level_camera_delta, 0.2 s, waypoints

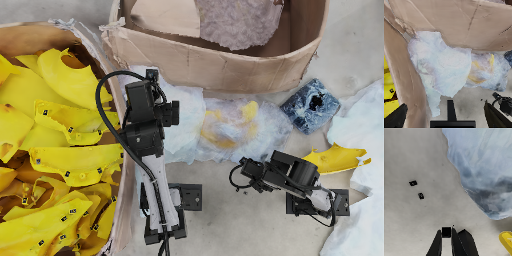R 277 1369 15, 1 100 0, 68 -1 73, 10. L -103 886 213, 3 88 48, 100 -1 -3, 92. Camera 1504, 0 99 17, 100 0 0

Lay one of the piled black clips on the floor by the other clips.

R488543485499485498496 L500500500
